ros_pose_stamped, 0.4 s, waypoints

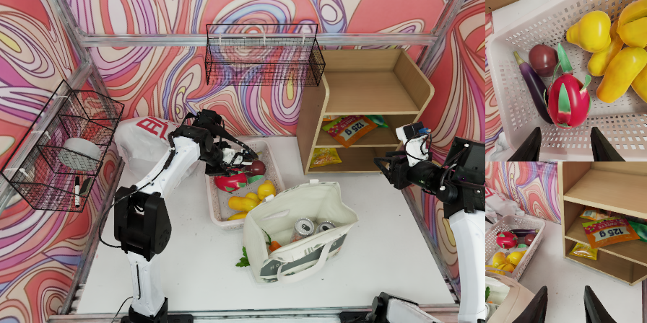R 322 -303 339, 82 38 -43, 42 -91 -1, 34. L 433 108 178, 29 -38 -88, -94 6 -34, 48. Camera -131 63 872, 65 0 -76, -1 -100 -1
right_pose: {position: {x: 0.3220, y: -0.3034, z: 0.3386}, orientation: {x: -0.826, y: -0.179, z: -0.521, w: 0.118}}
right_gripper: {position: 0.0337}
left_pose: {position: {x: 0.4326, y: 0.1081, z: 0.1776}, orientation: {x: 0.639, y: -0.729, z: 0.244, w: 0.016}}
left_gripper: {position: 0.0477}

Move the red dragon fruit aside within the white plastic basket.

right_pose: {position: {x: 0.3223, y: -0.3035, z: 0.3385}, orientation: {x: -0.826, y: -0.178, z: -0.521, w: 0.118}}
right_gripper: {position: 0.0340}
left_pose: {position: {x: 0.4532, y: 0.0825, z: 0.1181}, orientation: {x: 0.638, y: -0.728, z: 0.248, w: 0.021}}
left_gripper: {position: 0.0492}
